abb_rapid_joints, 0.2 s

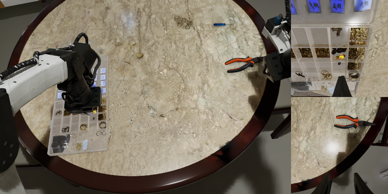R joints 0 102 88 -53 -8 -18, 420 -287 167, 39 14 -91, 34 -94 0, 40. L joints -12 114 82 -59 0 -20, 350 233 50, -4 0 -100, 13 -99 0, 0. Camera 10 -17 727, 50 10 -86, 5 -99 -9
T_ROB_R: MoveAbsJ [-0.1,101.9,87.5,-52.7,-8.1,-18.4], vmax, fine, tool0;
T_ROB_R: g_MoveTo 40.2;
T_ROB_L: MoveAbsJ [-12.4,114.2,81.6,-59.4,0.4,-19.7], vmax, fine, tool0;
T_ROB_L: g_MoveTo 0.0;

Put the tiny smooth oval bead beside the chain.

T_ROB_R: g_MoveTo 40.4;
T_ROB_L: MoveAbsJ [-12.0,113.0,79.9,-58.0,0.5,-18.3], vmax, fine, tool0;
